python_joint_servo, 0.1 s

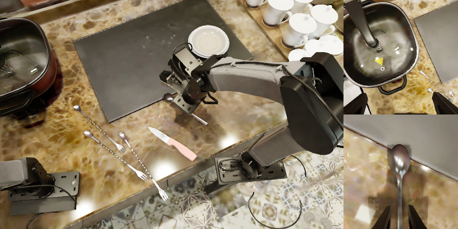R joints 37 87 47 -36 -1 -10, 222 -129 39, 16 16 -97, 73 -68 1, 25. L joints 12 77 100 -85 6 12, 277 355 315, 46 1 -89, -2 -100 -2, 92. Camera -107 -54 713, 40 -4 -91, -9 -100 0
right.servo_j([0.648, 1.512, 0.813, -0.634, -0.018, -0.168])
right.gripper.move(0.025)
left.servo_j([0.208, 1.350, 1.743, -1.482, 0.100, 0.210])
left.gripper.move(0.092)

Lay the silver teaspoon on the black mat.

right.servo_j([0.647, 1.620, 0.837, -0.614, -0.014, -0.169])
right.gripper.move(0.026)
